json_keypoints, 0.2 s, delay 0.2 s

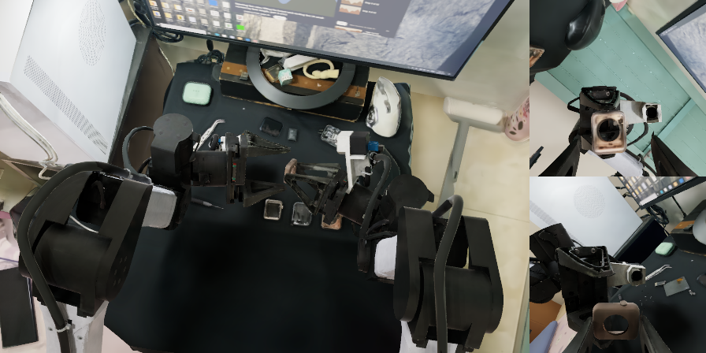R 418 -48 148, 36 93 -7, 65 -31 -70, 38. L 420 -20 159, 18 -98 -13, 72 4 70, 64. Camera 173 -28 949, 28 4 -96, 13 -99 0
{"right": {"points": [375.0, -159.7, 157.1, 399.2, -39.1, 168.7, 437.2, -57.0, 128.1]}, "left": {"points": [398.7, 96.7, 174.5, 450.4, -18.8, 188.2, 389.9, -21.9, 129.4]}}

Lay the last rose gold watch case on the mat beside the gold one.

{"right": {"points": [375.0, -159.7, 157.1, 401.1, -40.0, 166.7, 435.3, -56.1, 130.1]}, "left": {"points": [394.9, 87.8, 175.3, 445.4, -28.2, 187.7, 385.0, -30.3, 129.3]}}
